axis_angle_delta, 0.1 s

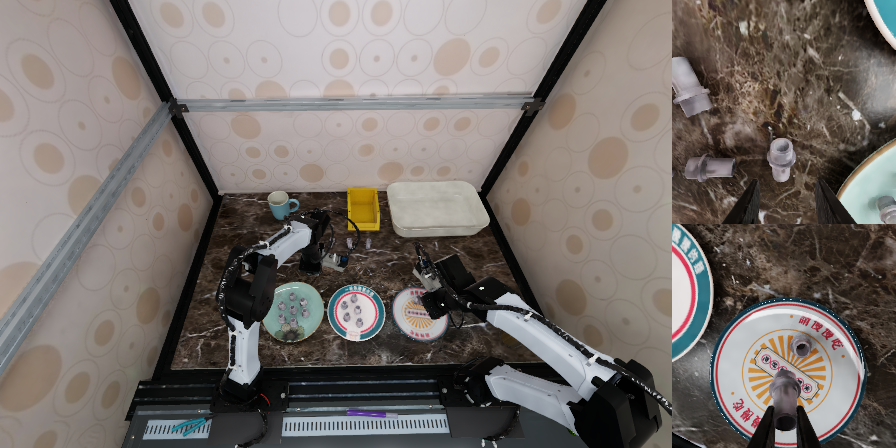R 216 -195 103, 34 18 -92, 46 -89 0, 15. L 358 139 54, 5 -5 -100, -99 15 -6, 36. Camera -107 76 877, 62 -1 -78, -2 -100 0

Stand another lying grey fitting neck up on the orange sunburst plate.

right position: -0.8 -0.5 -0.7; rotation: -0.45 0.88 -0.16 3.8; gripper: 0.9
left position: 0.5 0.2 -0.6; rotation: 0.44 -0.57 -0.69 2.2; gripper: 3.8
